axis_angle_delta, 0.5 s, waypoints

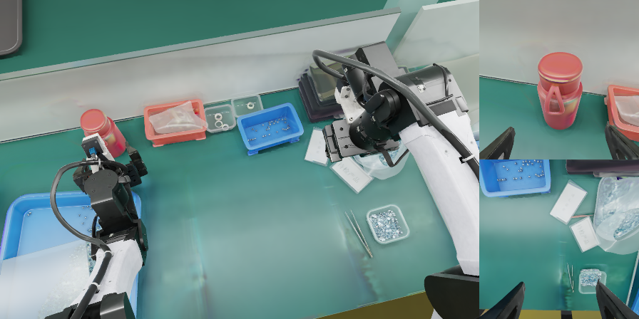R 421 -186 207, 17 -2 -99, -1 -100 2, 72. L 556 296 108, 93 20 -32, 21 -98 -2, 91. Camera 192 77 810, 38 -8 -92, -21 -98 0

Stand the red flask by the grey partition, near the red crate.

done
